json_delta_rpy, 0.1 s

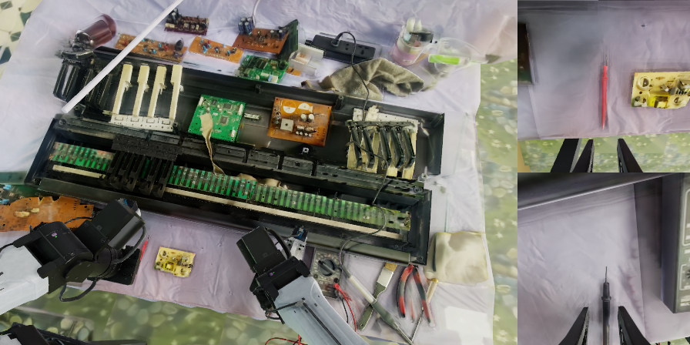R 243 -96 18, 15 -2 -99, -17 -99 0, 29. L 201 214 73, 12 1 -99, 3 -100 0, 23. Camera 136 -75 828, 39 10 -92, 24 -97 0

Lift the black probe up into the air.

{"right": {"grip": 0.31}, "left": {"position": {"x": 0.3, "y": 0.3, "z": 0.4}, "rotation": {"roll": -0.1, "pitch": -0.1, "yaw": 0.0}}}
